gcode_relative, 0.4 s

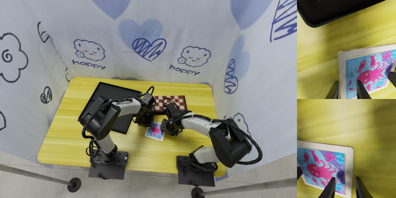R 169 -63 18, 7 29 -95, -23 -92 -30, 31. L 195 32 20, -7 -30 -95, -21 -93 31, 26. Camera -185 24 889, 55 2 -83, 7 -100 2

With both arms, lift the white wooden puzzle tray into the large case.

T1 G91 G1 X1.6 Y5.3 Z4.2 A0.2 B-0.3 C0.1 S29.5
T2 G91 G1 X0.6 Y-7.9 Z4.1 A-0.4 B-0.1 C0.0 S27.3
